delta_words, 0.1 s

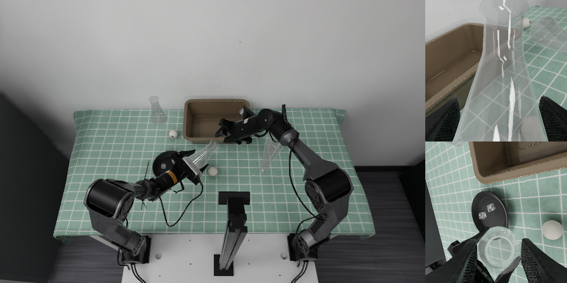R 39 795 510, -63 76 18, 75 65 -15, 40. L -50 880 460, 67 29 68, 66 18 -73, 70. Camera 1013, 0 85 52, 100 0 0

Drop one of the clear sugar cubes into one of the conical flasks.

R left 5 down 6 near 3 tipaway 4 cw 4 open 24 L right 0 tipaway 0 close 40
